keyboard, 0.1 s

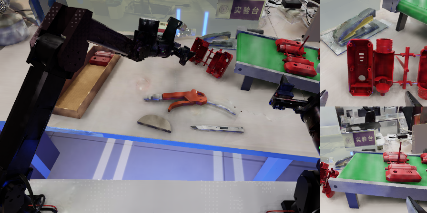R 320 327 377, 13 1 99, 99 9 -13, 88. L 82 422 687, 78 35 52, 57 -4 -82, 81. Camera 491, -2 73 69, 100 2 0

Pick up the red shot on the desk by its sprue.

-
